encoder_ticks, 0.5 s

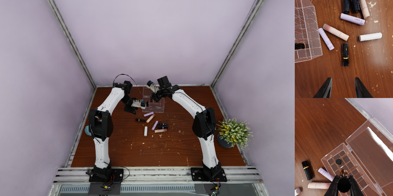R joints 32 125 117 -40 -16 -18, 484 19 161, 42 55 -73, 80 -60 0, 18. L joints -15 120 110 -78 22 87, 380 139 124, -6 -38 -92, -98 21 -2, 40. Camera -116 46 872, 64 1 -77, -1 -100 -2
2408,3465,3381,1588,1869,1848,18,1883,3410,3295,1162,2301,3038,40

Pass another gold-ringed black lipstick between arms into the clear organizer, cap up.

2412,3476,3367,1589,1885,1858,0,1881,3417,3307,1150,2299,3038,40
